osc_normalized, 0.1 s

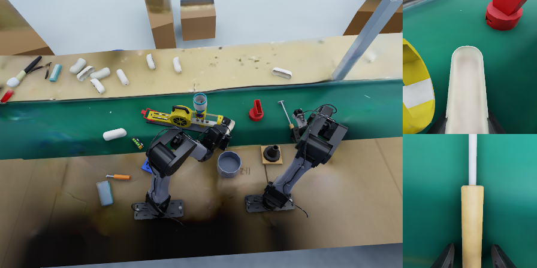R 306 -428 -6, 30 4 -95, 13 -99 0, 42. L 331 -77 15, 65 -48 -59, -59 -80 0, 35. Camera -193 49 982, 48 -1 -88, -6 -100 -2

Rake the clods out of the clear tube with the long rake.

[0.000, 0.000, 0.000, 0.000, 0.000, 0.000, 1.00, -0.005, 0.001, -0.008, 0.003, 0.010, 0.000, 1.00]
